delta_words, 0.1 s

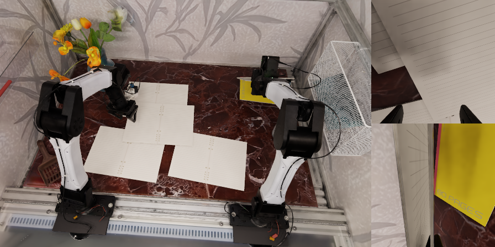R 322 733 679, 11 67 73, -1 74 -67, 2. L -230 807 528, 13 99 -9, 93 -15 -32, 61. Camera 860, 2 85 53, 100 -2 0

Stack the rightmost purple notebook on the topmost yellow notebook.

R right 11 down 10 away 12 cw 5 tipright 3 close 2 L right 2 up 3 tipright 1 open 1
